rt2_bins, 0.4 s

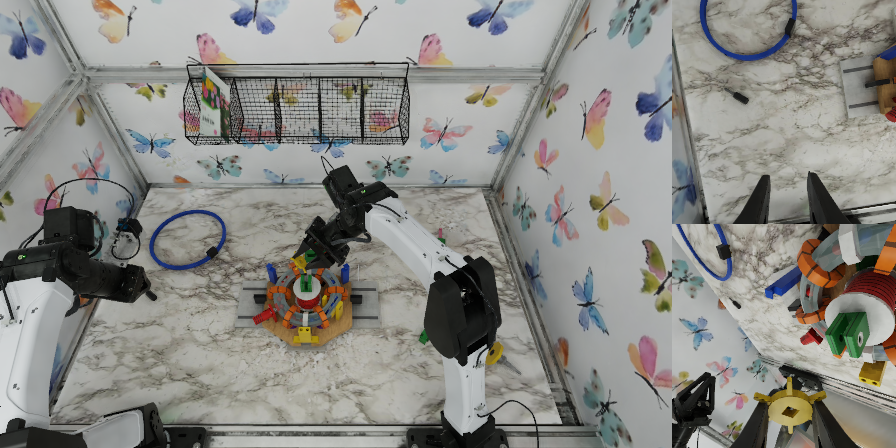R 328 12 205, -10 68 -73, -44 -68 -59, 34. L 248 335 232, 41 -7 -91, -17 -98 0, 28. Camera -122 -60 883, 63 0 -78, 0 -100 0

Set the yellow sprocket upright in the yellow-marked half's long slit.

0 131 126 130 131 128 126 255 128 128 128 128 128 128 178
